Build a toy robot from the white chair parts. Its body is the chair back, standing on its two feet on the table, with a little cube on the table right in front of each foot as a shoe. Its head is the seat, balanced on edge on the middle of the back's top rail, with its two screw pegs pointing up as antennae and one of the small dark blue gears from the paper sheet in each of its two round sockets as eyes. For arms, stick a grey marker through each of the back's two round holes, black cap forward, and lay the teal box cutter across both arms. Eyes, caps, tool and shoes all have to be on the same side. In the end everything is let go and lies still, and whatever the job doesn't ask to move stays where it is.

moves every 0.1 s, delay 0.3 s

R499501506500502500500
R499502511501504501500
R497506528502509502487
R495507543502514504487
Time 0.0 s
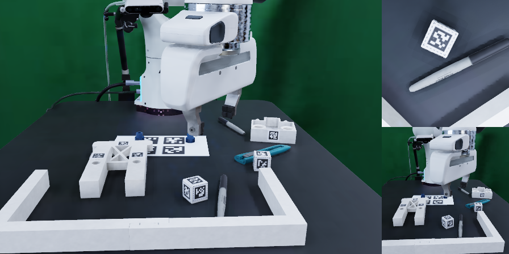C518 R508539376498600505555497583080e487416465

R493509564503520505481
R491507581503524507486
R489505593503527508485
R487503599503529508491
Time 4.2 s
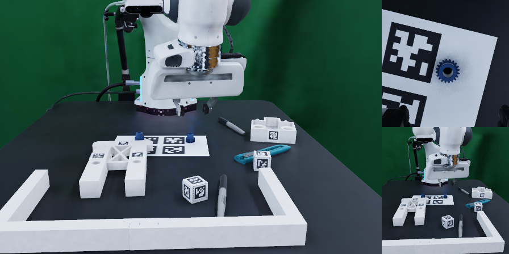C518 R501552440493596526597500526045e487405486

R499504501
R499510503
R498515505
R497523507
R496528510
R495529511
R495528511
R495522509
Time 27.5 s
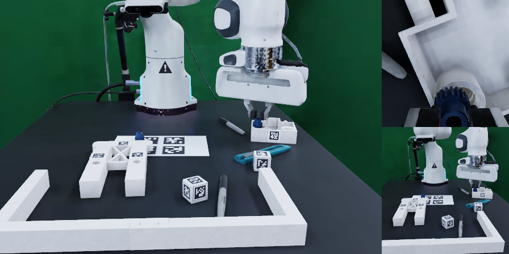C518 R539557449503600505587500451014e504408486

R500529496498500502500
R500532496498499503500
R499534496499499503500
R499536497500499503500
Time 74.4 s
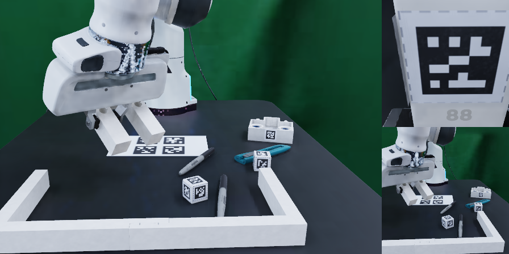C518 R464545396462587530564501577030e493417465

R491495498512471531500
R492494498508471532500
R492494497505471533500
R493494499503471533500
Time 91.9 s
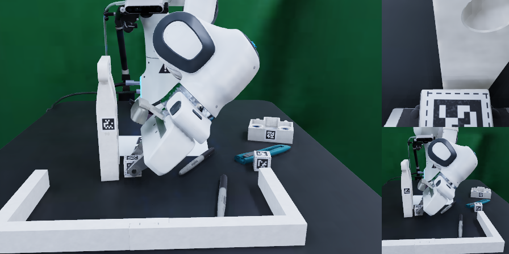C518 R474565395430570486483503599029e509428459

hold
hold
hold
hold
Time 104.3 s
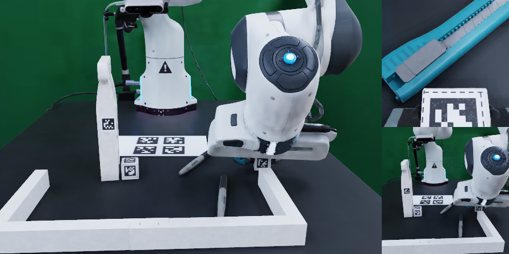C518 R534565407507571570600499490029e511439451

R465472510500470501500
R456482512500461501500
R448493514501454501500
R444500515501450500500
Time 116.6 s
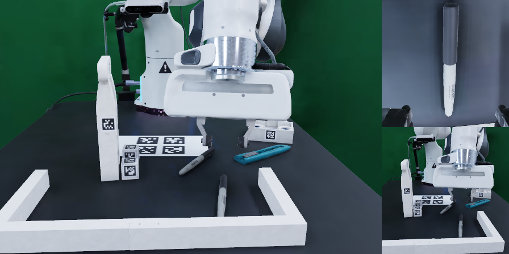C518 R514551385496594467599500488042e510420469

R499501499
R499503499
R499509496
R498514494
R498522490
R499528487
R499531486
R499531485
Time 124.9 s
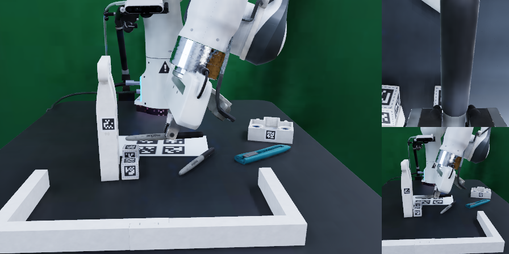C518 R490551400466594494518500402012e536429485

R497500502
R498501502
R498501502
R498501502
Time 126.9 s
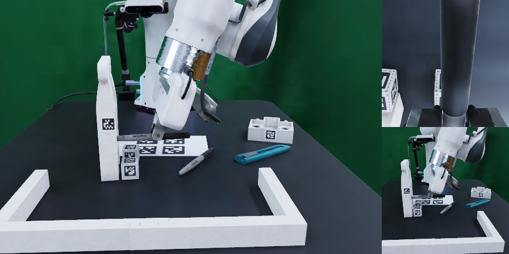C518 R483552399465594494517500402012e534429482

R491500499
R491500499
R491499499
R492499499
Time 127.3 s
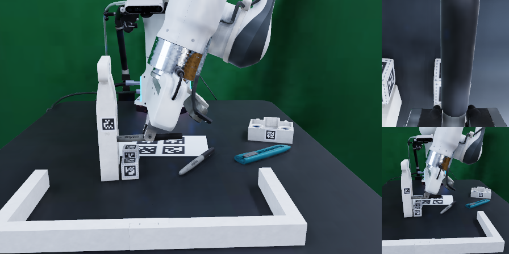C518 R480552399465594494517500402012e533428480

R492499498
R492500498
R492500498
R492500498
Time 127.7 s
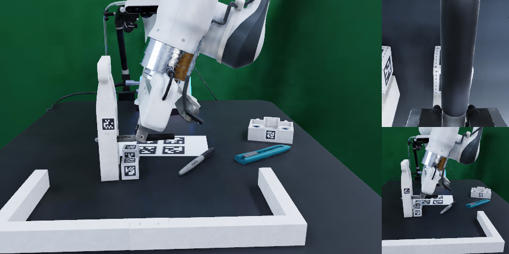C518 R477552398465594494517500402012e531428478

R493499498
R495499498
R498499498
hold
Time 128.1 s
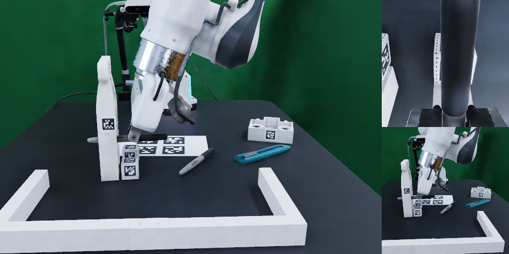C518 R474552398465593494517500401012e530428476

R502500499
R502500499
R502500499
hold
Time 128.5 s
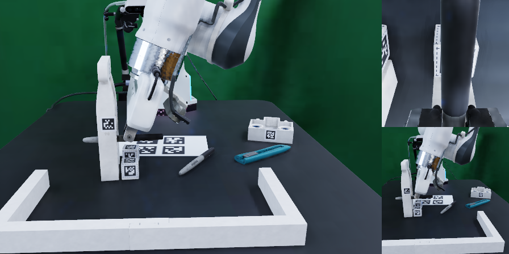C518 R473552398465594494517500401012e529428476

hold
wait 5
R500500500500501501517
R500500500500501501517
R500500500500501501508
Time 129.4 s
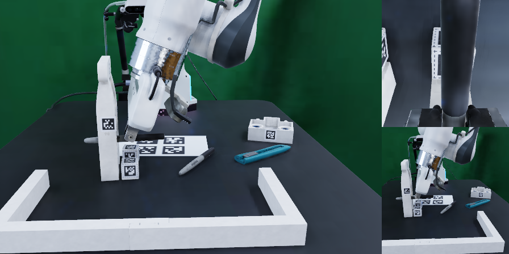C518 R473552398466594493518500402012e529428476

hold
hold
hold
R500498501
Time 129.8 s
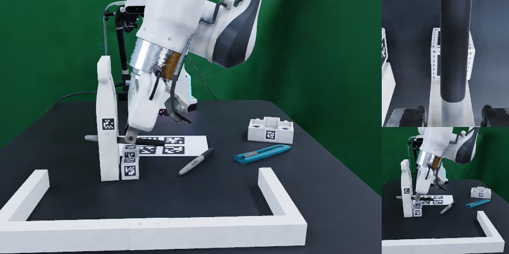C518 R473552398466594494518500402028e529428476

R501496500
R505490501
R510484502
R520479506500497501500
R528476510500494501500
R537480519500486500507
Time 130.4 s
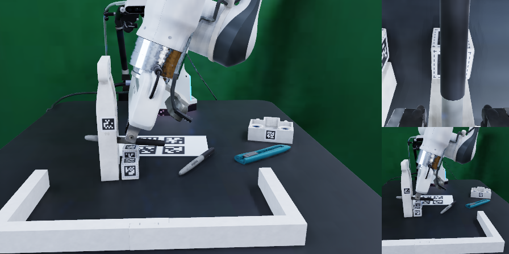C518 R475549397466594494517500401028e530427479

R542486527500480499507
R545497536501469499509
R544505540500460498506
R542511543501454497505
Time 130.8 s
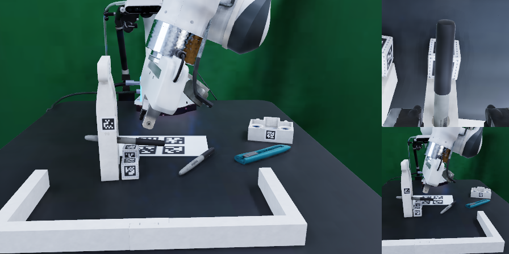C518 R484544399465593491527500404034e532424486

R541515544501452497500
R537513539501457496500
R532510533501462496500
R521505523501472496500
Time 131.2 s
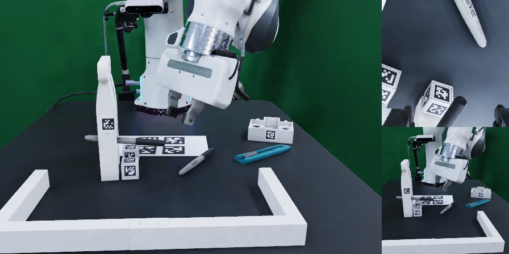C518 R499548412472593476569502427041e528418493

R513501515500480497500
R505498509500488497500
R501497506500493498500
R499497505500495498500
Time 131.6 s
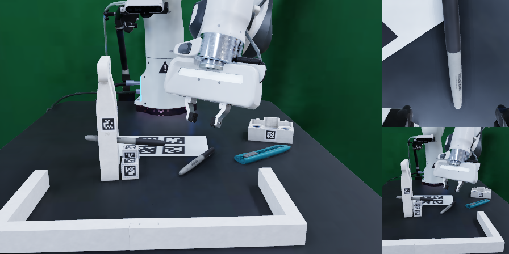C518 R507551418481594471585502448041e523415491

R498497504500497499500
R497498504500497499500
R497498504
R497498504
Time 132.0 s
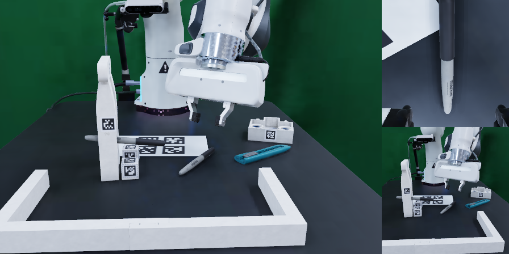C518 R508551418483594470587501452041e520414490

R498498503
R500499502
hold
hold
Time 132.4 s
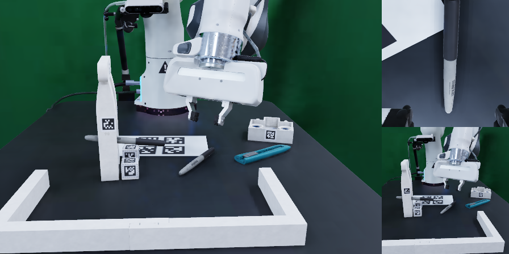C518 R507551419484594470588501453041e519413490

hold
hold
hold
R499503499
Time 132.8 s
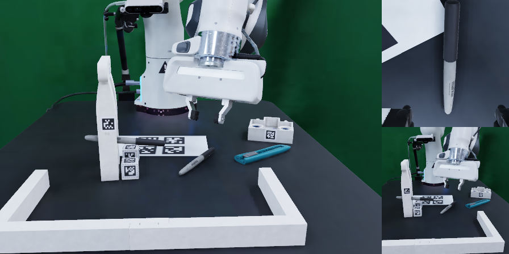C518 R507550420485594470589500454041e518413490

R498505498
R497511496
R496516493
R494524490
R493530487499503502500
R492535486499503502500
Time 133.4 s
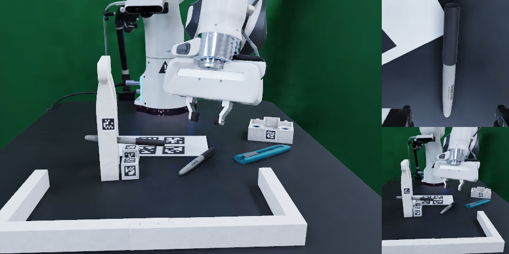C518 R507552420486594470589499455041e517413487

R492540486500504503500
R493540488500503504500
R494539489501503504500
R496533492501503504500
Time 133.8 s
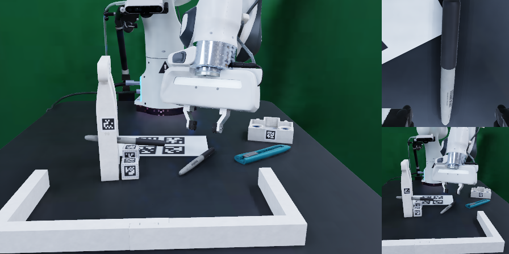C518 R506557417488594469589496455041e516416479

R497529495501503503500
R497524497500502503500
R497521498500502502500
R497519499501502502500
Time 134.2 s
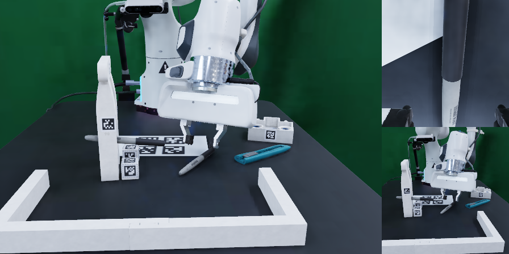C518 R505563415486594470589498454041e517421473

R497518499501503502500
R498516500501503502500
R498516500501503503500
R498516501501502503495
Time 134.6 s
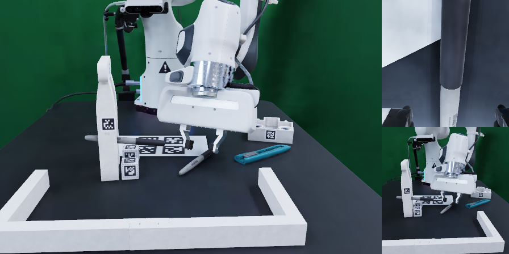C518 R505564414487594469589497454041e518423471

R498516501501502503495
R498516502501502503492
R498513502501501502492
R499509502501501502492
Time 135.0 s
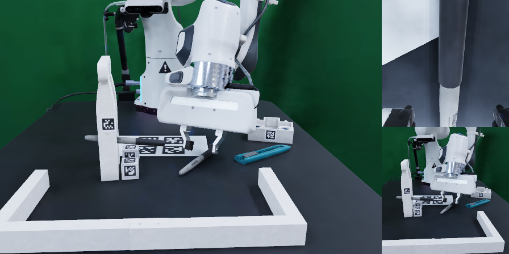C518 R504565414486594469588498453036e519424470

R499503501500500501492
R500499500500500500492
R499496500500500500492
R499496500500500500492
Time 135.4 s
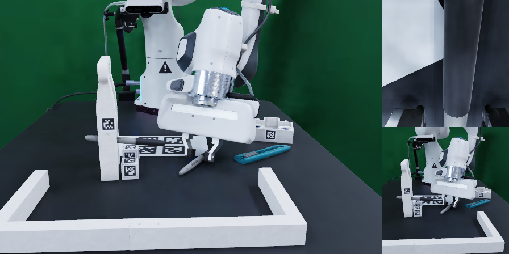C518 R504569414484594470588500452025e522427469

R499496500500500500492
R499497500500500500493
R499497501500500500495
R499497501500500500495
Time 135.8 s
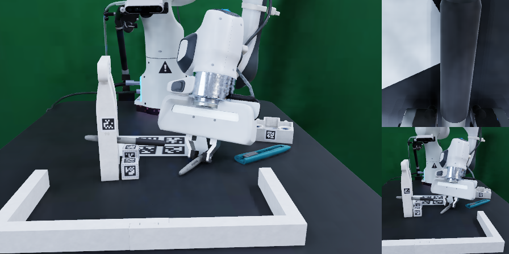C518 R504569414484594470588500452013e522427469

R499497501500500500495
R499497501500500500495
R500498502500500499506
R500498502
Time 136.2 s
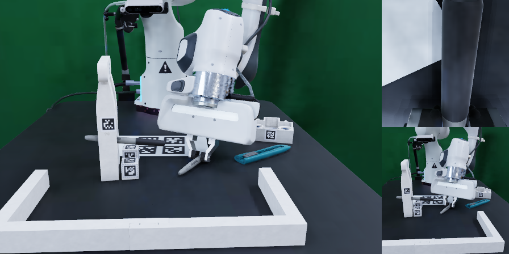C518 R504569414484594470588500452011e522427469

R500498502
R500498502
R500498502
R500498502
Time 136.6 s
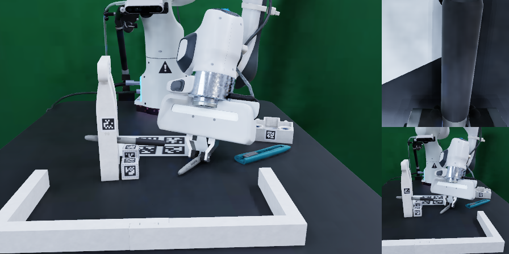C518 R504569414483594470588500452011e522427469

R501498501
R501498501
hold
hold
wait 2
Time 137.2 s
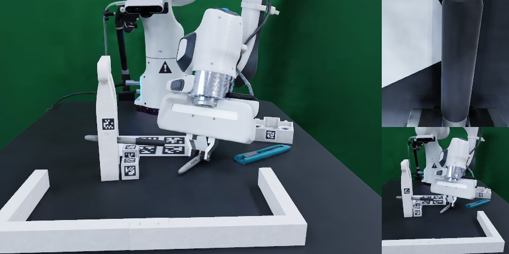C518 R504568414484594470588499452011e522427469

hold
hold
R500496499
R499492499
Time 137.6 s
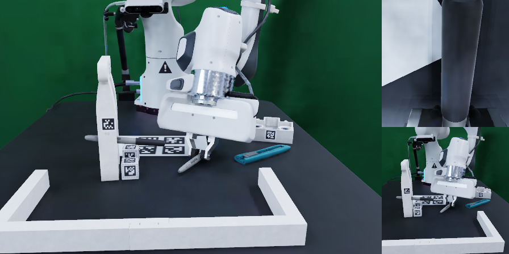C518 R504568414484594470588499452011e521426469

R500479499
R499468500
R504451497501506501500
R511439495502511500500
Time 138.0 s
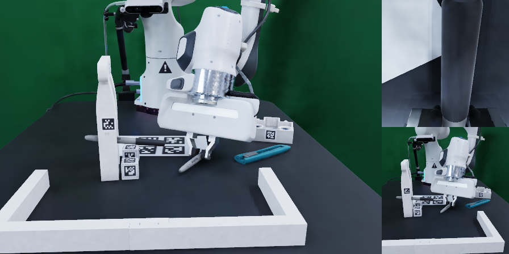C518 R504567414485594469588499453011e521424471

R521436493502520499500
R527437491501528498500e528485590
R519454494499538498500e538503575
R509467493497547500500e546518560
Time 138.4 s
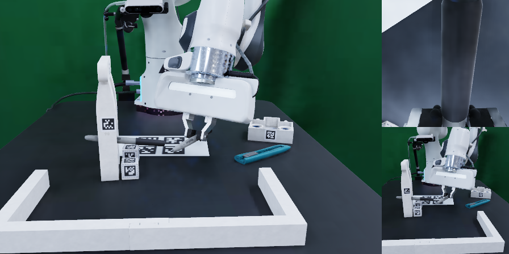C518 R504551412480594474583502444011e521417486

R488488497494549503500
R468507501493547507500
R457516502493540509500
R454519502494533508500
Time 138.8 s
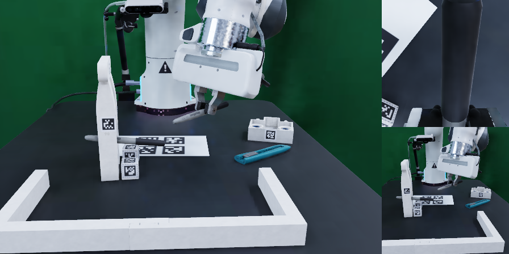C518 R506544416478597488556502417011e525414499

R463514496494522507500
R471508489494513505500
R484502484494507504500
R492498482493504503500
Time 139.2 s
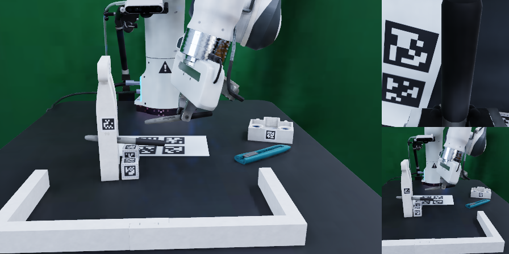C518 R493551422470595497524505403011e532419498

R498496482494502503500
R501496482494501503500
R502495482494501503500
R502495482494501503500
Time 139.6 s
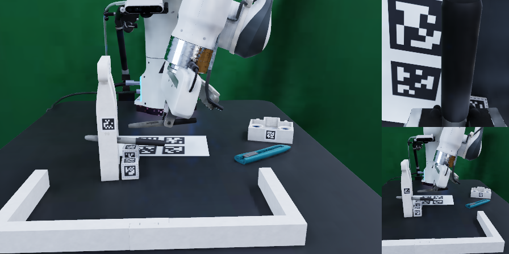C518 R488553423469595499518505402011e532421495

R502495482494501503500
R502495482494501503500
R502496484495501503500
R501497488496500503500
R500499493498500503500
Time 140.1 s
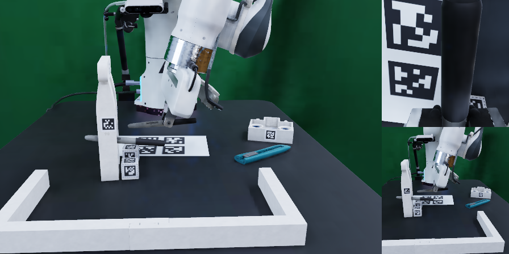C518 R488552421469595497518503402011e533421494

R500500498
R501500501
R501500502
R502500502
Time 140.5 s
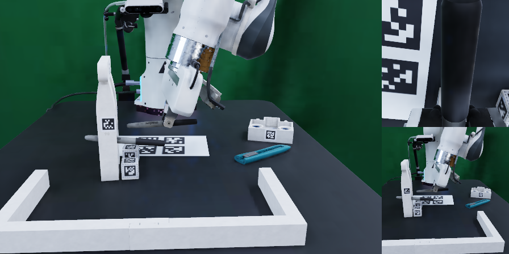C518 R488552418466594494518500402011e535423495

R501500502
R500500502
R500500502
R500500502
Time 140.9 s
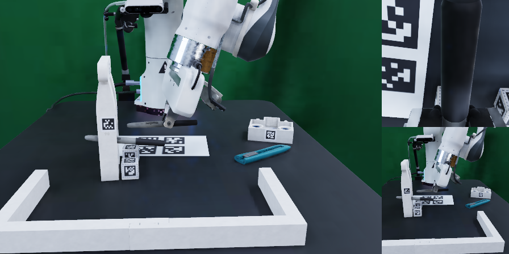C518 R488552418466594494518500402012e536424495

R500500502
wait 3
R498499501500501499509
R497499500
R495500500
R493500499
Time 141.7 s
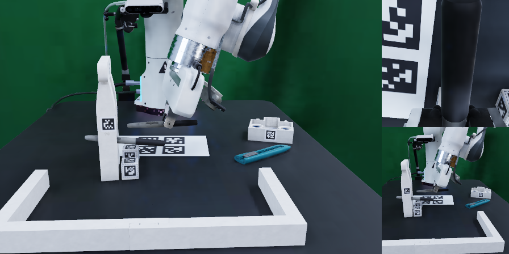C518 R488552418466594494518500402012e536424495

R493501499
R493501499
R495501499
R498501499
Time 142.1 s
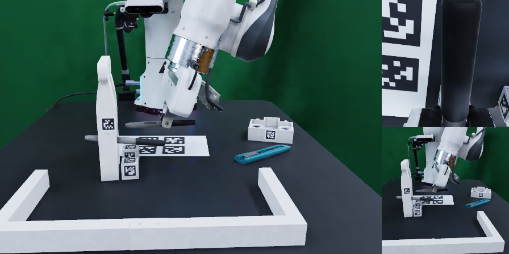C518 R487552418466594495516500401012e536424495

hold
hold
hold
hold
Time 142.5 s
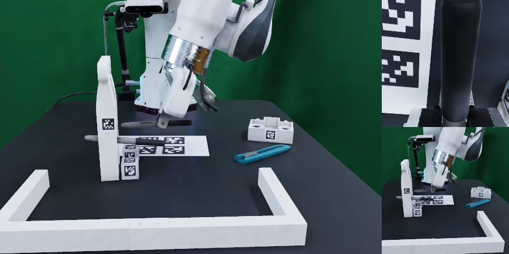C518 R485552418466594495515500401012e536424494

hold
hold
hold
R502499500
R502499500
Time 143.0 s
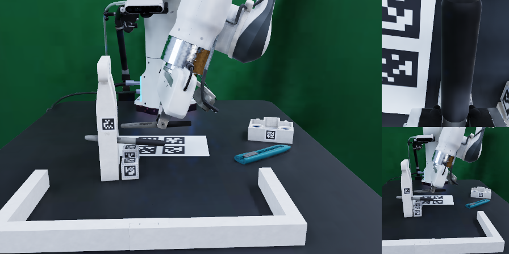C518 R485552418465594495517500401012e535424493

hold
R499500500
R496500500
R492500500
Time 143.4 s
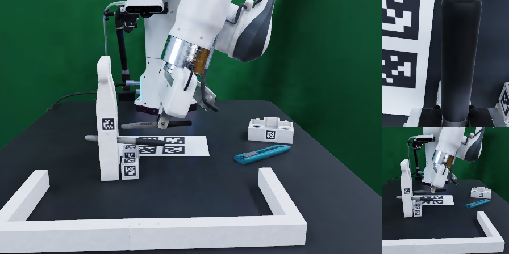C518 R486552417467594494517500401012e535424493

R490500499
R489501499
R489501499
R489502499
